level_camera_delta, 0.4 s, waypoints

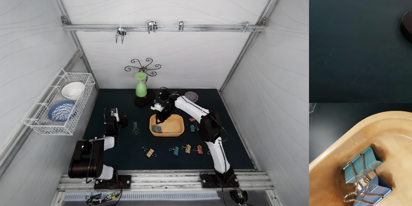R 41 775 489, -41 91 -10, 57 33 75, 50. L -247 778 512, -6 42 90, 99 -7 10, 88. Camera 880, 1 77 64, 100 -1 0

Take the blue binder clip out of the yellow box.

R514505497526409500519 L500500500500500500501
